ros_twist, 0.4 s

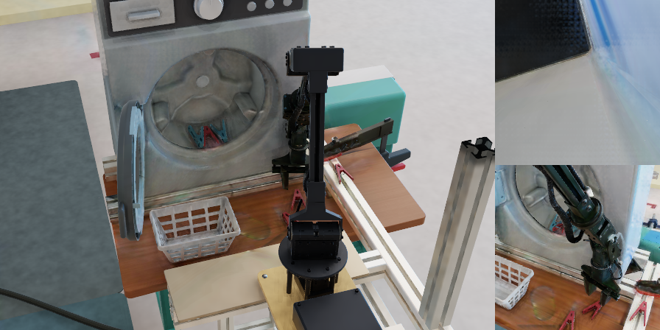R 300 -86 42, 1 0 -100, -28 -96 0, 31. Camera -645 296 915, 74 -22 -63, -29 -96 0

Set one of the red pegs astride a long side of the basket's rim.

twist: {linear: {x: 0.002, y: -0.011, z: 0.000}, angular: {x: 0.00, y: 0.00, z: -0.01}}
gripper: {position: 0.031}
